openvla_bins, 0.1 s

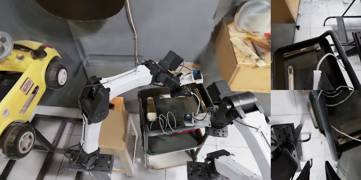R 284 149 741, -2 46 89, 14 -88 46, 29. L 239 15 842, 77 44 47, -11 81 -58, 13. Camera 887, -6 -61 -79

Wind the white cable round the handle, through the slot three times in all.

131 127 127 131 133 137 80 127 122 121 127 123 118 0
